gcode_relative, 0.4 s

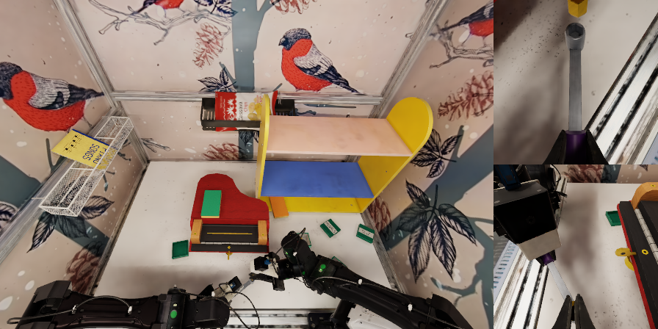R 120 -16 139, -7 86 -51, 100 7 -1, 6. L 64 70 83, 33 -47 -82, -82 -57 -1, 18. Camera -50 21 875, 67 -1 -75, 0 -100 2

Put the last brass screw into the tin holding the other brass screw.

T1 G91 G1 X-2.0 Y-13.3 Z-4.0 A-0.4 B0.4 C0.2 S0.0
T2 G91 G1 X10.9 Y-3.3 Z-5.0 A-0.4 B-0.1 C0.0 S0.0
